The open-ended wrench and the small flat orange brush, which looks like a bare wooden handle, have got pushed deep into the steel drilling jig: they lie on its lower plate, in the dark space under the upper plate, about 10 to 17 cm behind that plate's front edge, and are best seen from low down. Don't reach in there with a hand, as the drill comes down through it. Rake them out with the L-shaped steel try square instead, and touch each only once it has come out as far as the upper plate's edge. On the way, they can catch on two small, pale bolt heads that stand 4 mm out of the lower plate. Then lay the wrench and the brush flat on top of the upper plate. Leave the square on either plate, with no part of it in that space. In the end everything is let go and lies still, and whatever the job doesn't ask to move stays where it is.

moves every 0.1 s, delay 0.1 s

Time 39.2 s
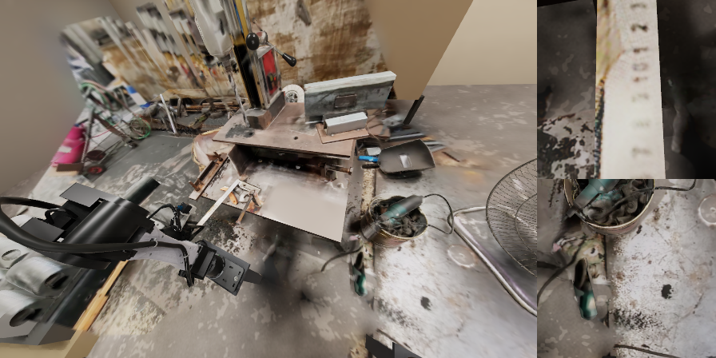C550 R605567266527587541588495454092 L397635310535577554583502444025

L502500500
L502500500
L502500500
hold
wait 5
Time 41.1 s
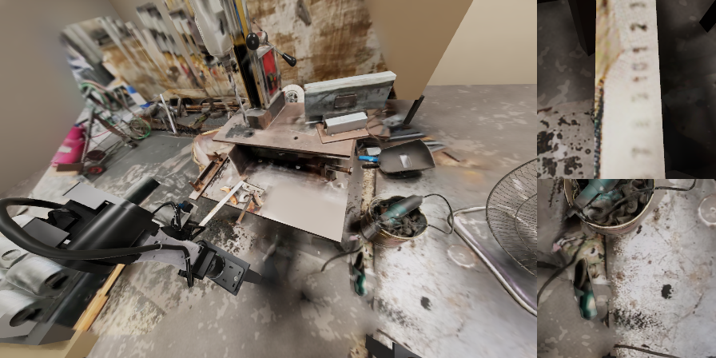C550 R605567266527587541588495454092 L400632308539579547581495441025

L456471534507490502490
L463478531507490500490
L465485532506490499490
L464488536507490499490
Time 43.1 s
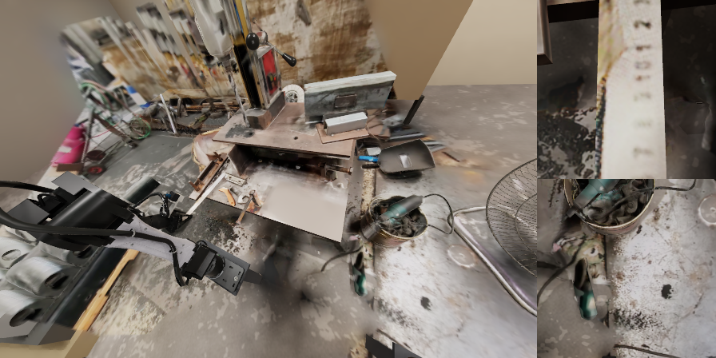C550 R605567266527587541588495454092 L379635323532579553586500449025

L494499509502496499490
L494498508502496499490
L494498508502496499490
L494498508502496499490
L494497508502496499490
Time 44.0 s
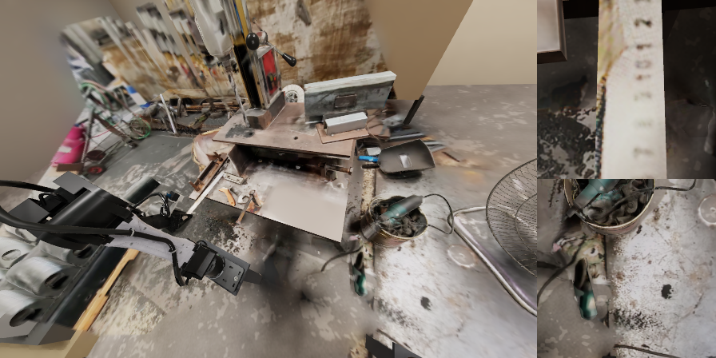C550 R605567266527587541588495454092 L378636324530579554587499452025

L498496504
L498496504
L498496504
L499496504
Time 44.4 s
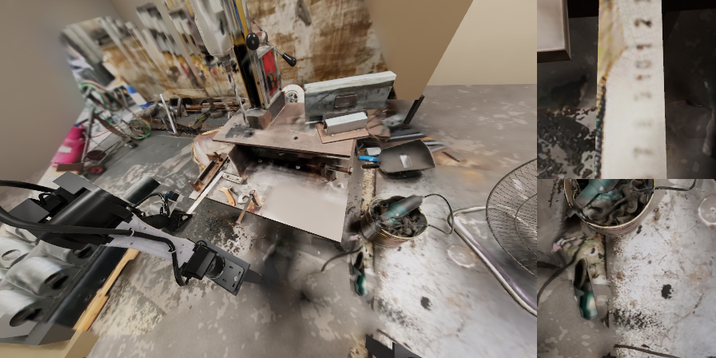C550 R605567266527587541588495454092 L377636324530579554588499452025

L500496503
L501497502
L501497502
L501498502
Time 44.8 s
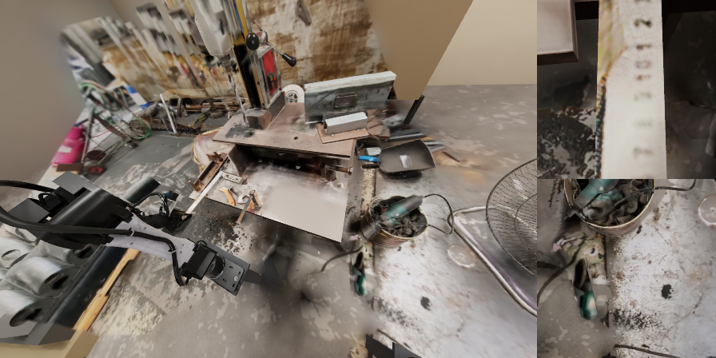C550 R605567266527587541588495454092 L377636325530578555588500453025

L501498501
hold
hold
hold
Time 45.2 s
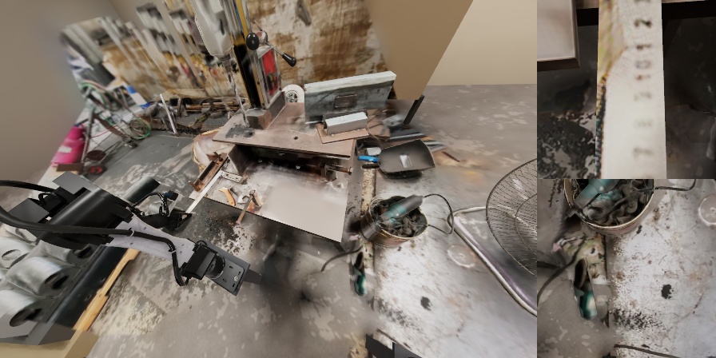C550 R605567266527587541588495454092 L377635325530578555588500452025

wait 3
L499501500499500501490
L500502500
L500502500498500501490
L500503499497500502490
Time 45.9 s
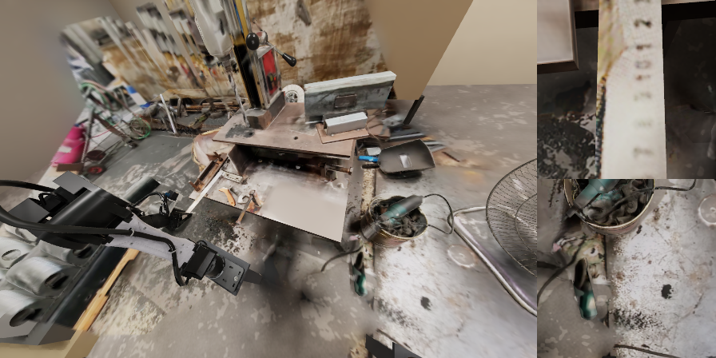C550 R605567266527587541588495454092 L377635325530577555588500452025

L500503499497499502527
L500502498498499501527
L499500497497499501516
L499499495496499502500
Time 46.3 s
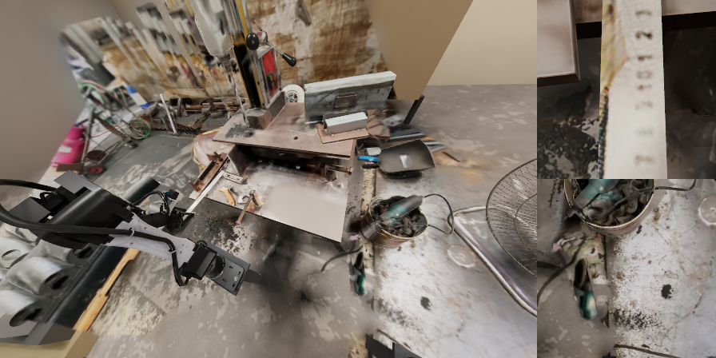C550 R605567266527587541588495454092 L378635327531577556587501451050

L498486494496498501500
L497473494496497501500
L498466497495490500500
L500466499494484499500
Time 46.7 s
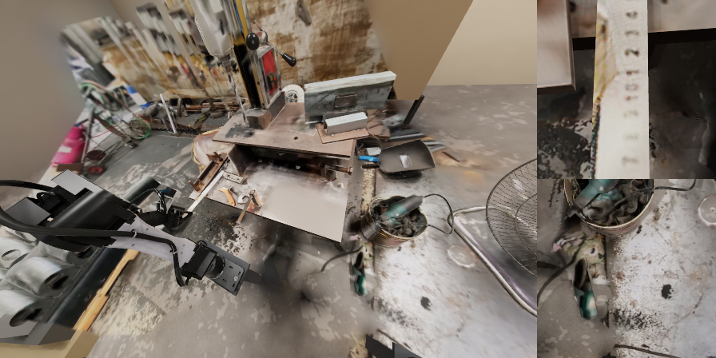C550 R605567266527587541588495454092 L378629326531577556588499453051

L512476502493472497500
L520485506492463495500
L529495503491456494506
L529504499490451492506
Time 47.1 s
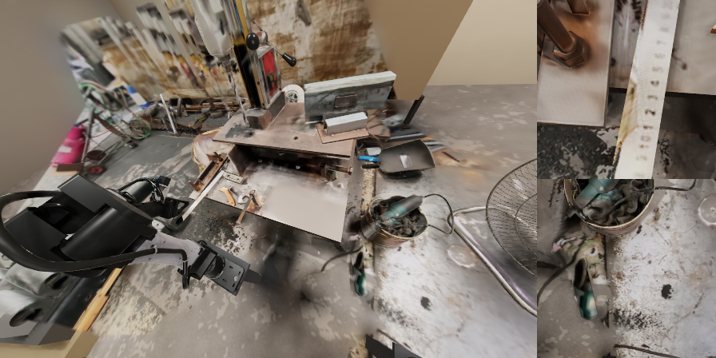C550 R605567266527587541588495454092 L383617331515576564596504472052

L524506498492447493506
L517507498494443495500
L514510499498442497500
L511512501501440499500
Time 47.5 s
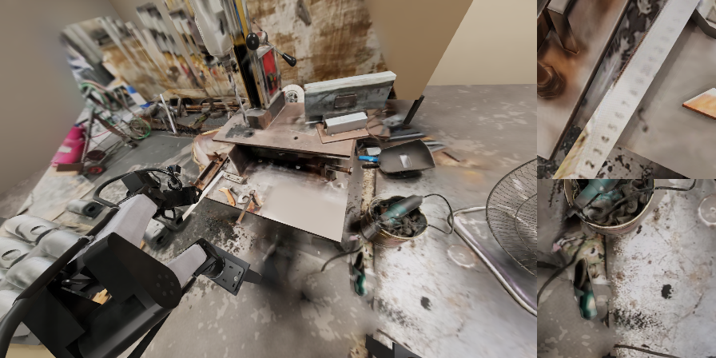C550 R605567266527587541588495454092 L399613337494574567600502507059

L513516502503442499500
L513515505505444500500
L514516506503452503500
L516514509502461506500
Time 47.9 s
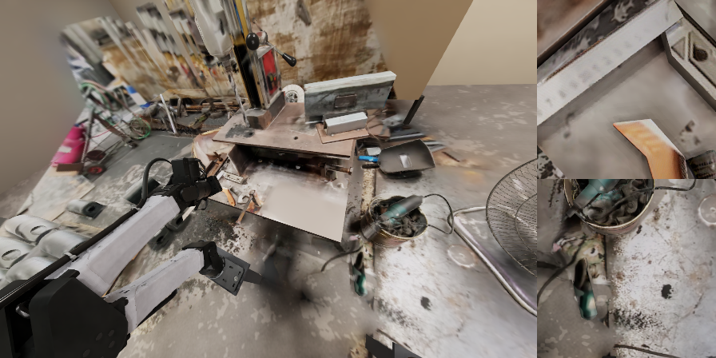C550 R605567266527587541588495454092 L415615343478575563593497536059

L506500510504472508500
L497492509506480508500
L488490505506485507500
L486492503505489507500
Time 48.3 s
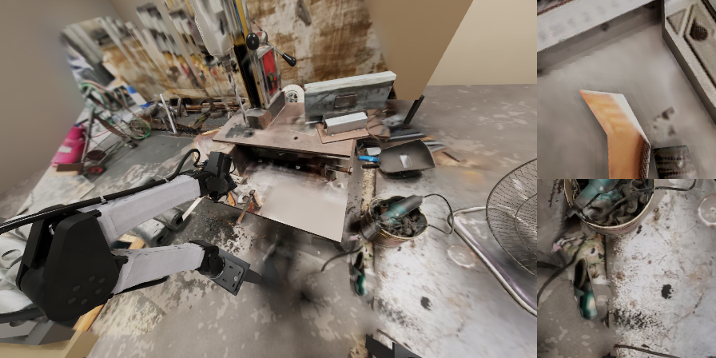C550 R605567266527587541588495454092 L425621345464578551582501557059

L485493501504492508500
L486494501503493508500
L487494501503494508500
L487495501502495508500
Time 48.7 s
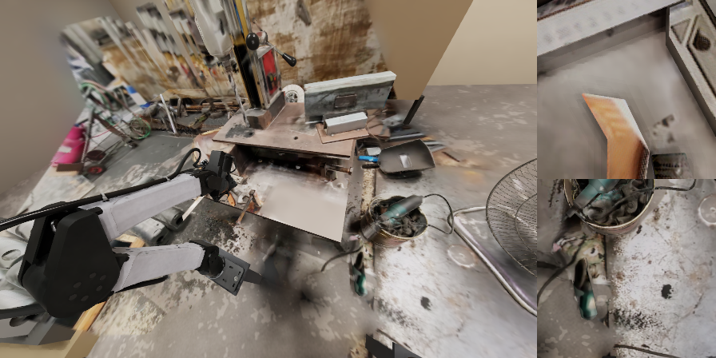C550 R605567266527587541588495454092 L425621346462577551580500560059

L488495500502496507500
L490495500502496506500
L492496500502497505500
L495497500501498503500
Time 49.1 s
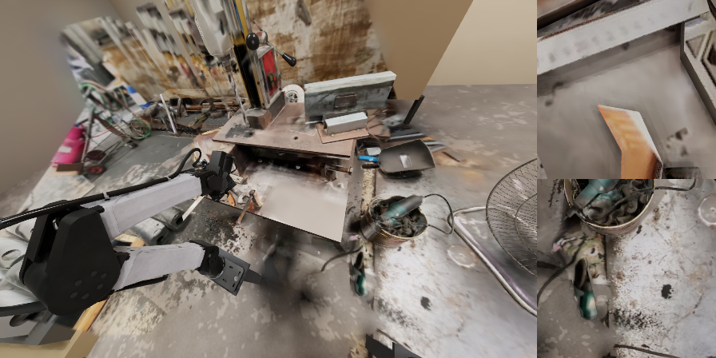C550 R605567266527587541588495454092 L422620346457575550578503563059

L498499500
hold
hold
hold
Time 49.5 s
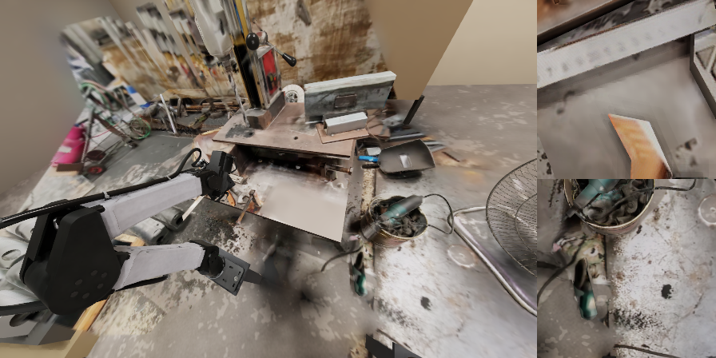C550 R605567266527587541588495454092 L421619346454573550577504564059

L500505503
L499509506498500498500
L493519514497498497500
L489525519497496496500
L489523516496497497500
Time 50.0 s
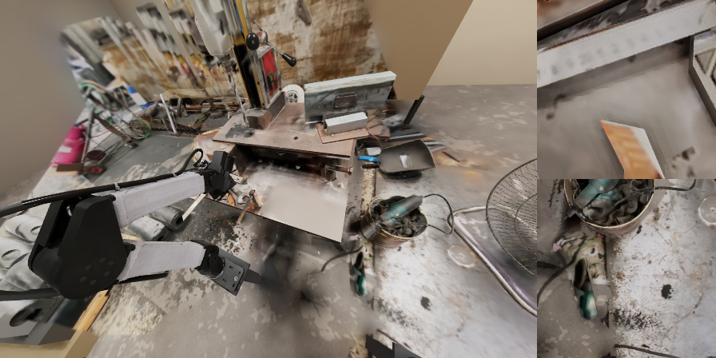C550 R605567266527587541588495454092 L420623349454574549575504566059

L492522511496499497500
L493519511498499498500
L494518509
L495514505
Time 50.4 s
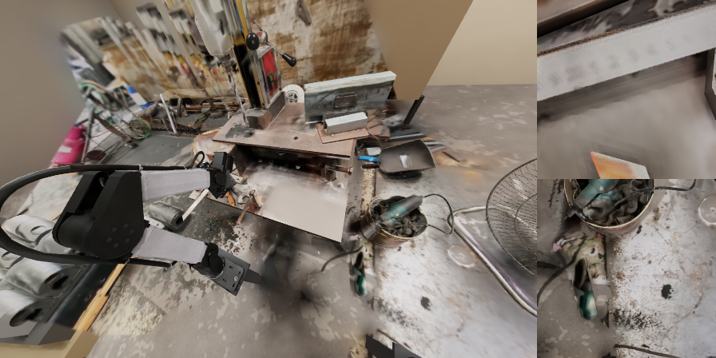C550 R605567266527587541588495454092 L418630354453576545572504569059

L496512503498500498500
L496512501
L497513500
L498513500
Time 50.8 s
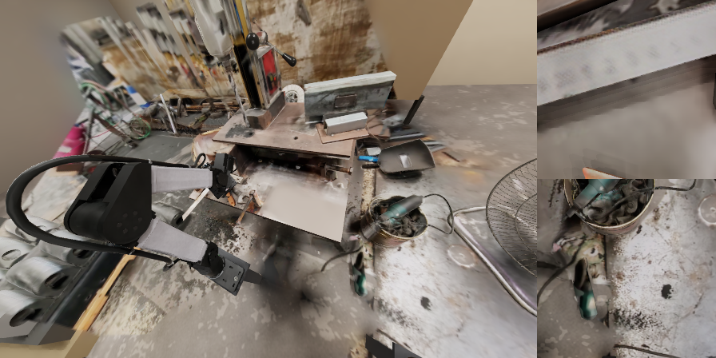C550 R605567266527587541588495454092 L417633355453576544572504570059

L497513498
L496515495
L496515494
L496515492497501500500
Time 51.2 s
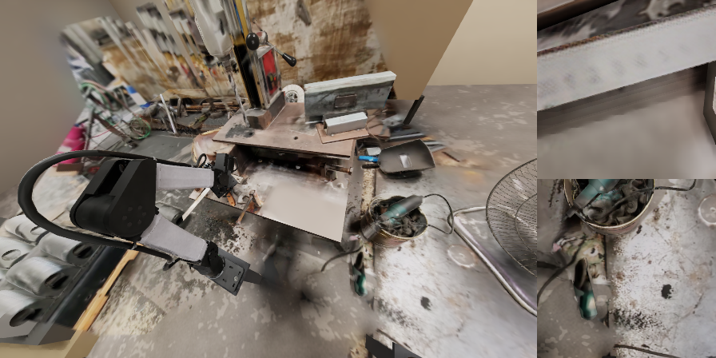C550 R605567266527587541588495454092 L417634357453576546572502570059

L496514490496501500500
L496513488496501500500
L496512488496501500500
L496512488495501500500
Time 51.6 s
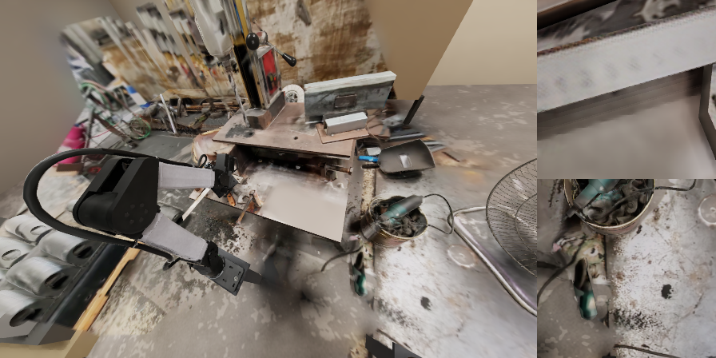C550 R605567266527587541588495454092 L417635358453575547572501570059

L496512488495501500500
L496511489495500500500
L496511489496500500500
L496506488496500499509
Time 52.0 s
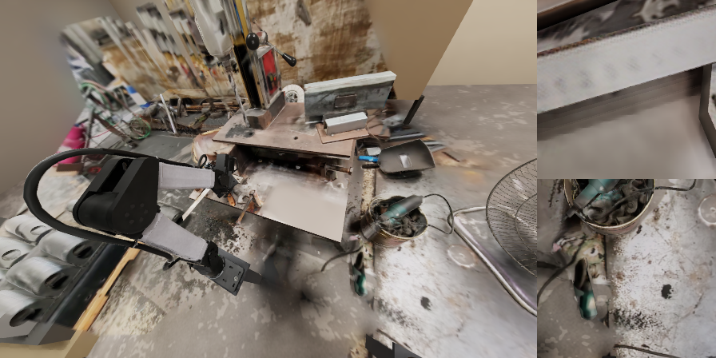C550 R605567266527587541588495454092 L417635358453575547572502569059

L495502488496500499509
L495497487496500499509
L498487495500500499505
L499486500
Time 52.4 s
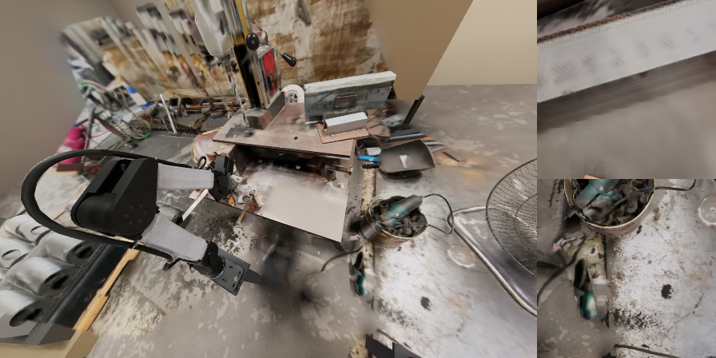C550 R605567266527587541588495454092 L416636354453577543572506569071

L500489503
L500493504
L500495504
L500498503
L500501503
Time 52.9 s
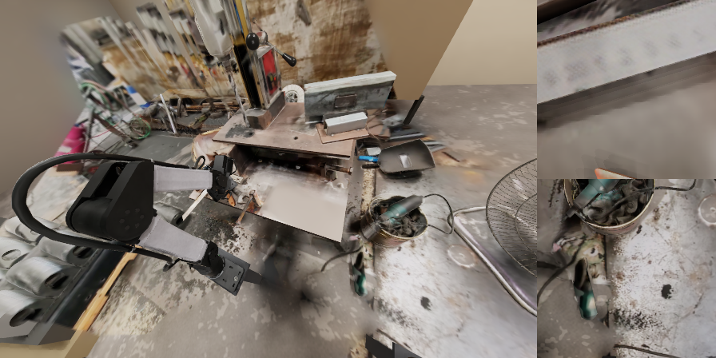C550 R605567266527587541588495454092 L415635354453577543572505569072

L500505501
L499508499
L499510497
L499509497
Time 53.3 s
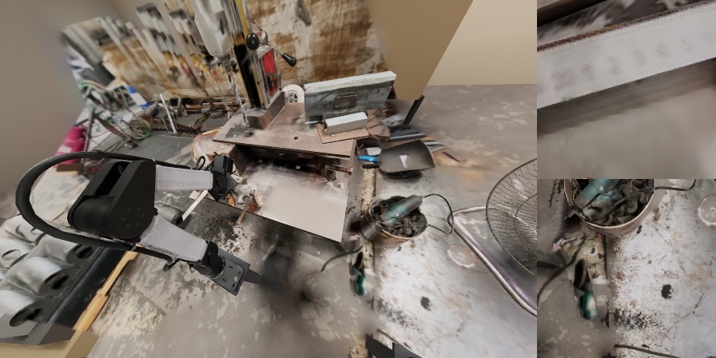C550 R605567266527587541588495454092 L416636355453576545572503570072

L499507497
L499505498
L499504498
L499504498
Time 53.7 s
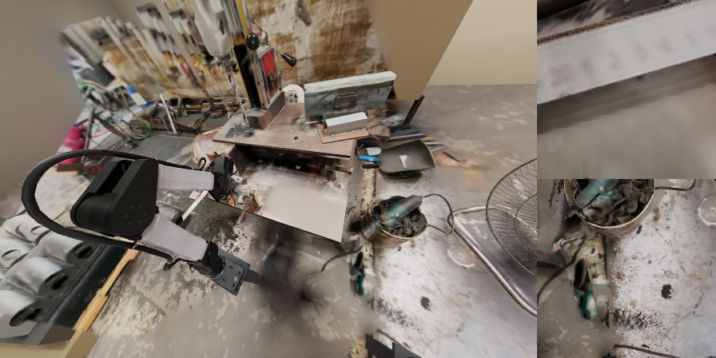C550 R605567266527587541588495454092 L416637355453576545572503569072

L499504497
L499504497
L499504497
L499504497
L500503497
L500503497498500500460
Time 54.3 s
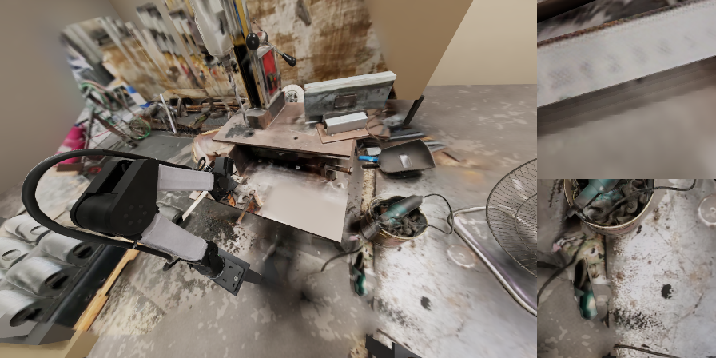C550 R605567266527587541588495454092 L415637355453576545572503569072

L500503497498500499460
L502503498499501499460
L503503498499501499464
L502503498498501499464
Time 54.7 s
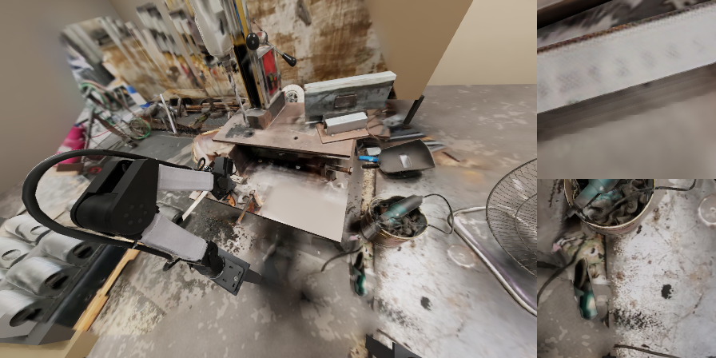C550 R605567266527587541588495454092 L415637355452576545571504570037

L502503498499501499464
L502503498
L502503498
L502503498
L502503498
L502503498
L502503498
L502503498
L502503498
L502501498
L502498498
L502486497498502499490
L502474498499503499490
L505453502501506499490
